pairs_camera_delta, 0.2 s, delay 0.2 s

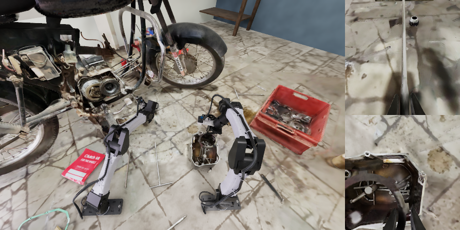R 218 102 834, -37 54 76, 19 -75 63, 17. L -230 -26 1076, -43 -17 89, 86 -39 34, 14. Camera 872, 0 -65 -76

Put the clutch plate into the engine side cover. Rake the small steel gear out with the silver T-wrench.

R: position x=-13 y=+15 z=-14 rotation rx=-0.8 ry=-3.4 rz=-2.6 grip=-17 | L: position x=+0 y=+3 z=+1 rotation rx=-0.4 ry=-0.1 rz=+0.2 grip=-14
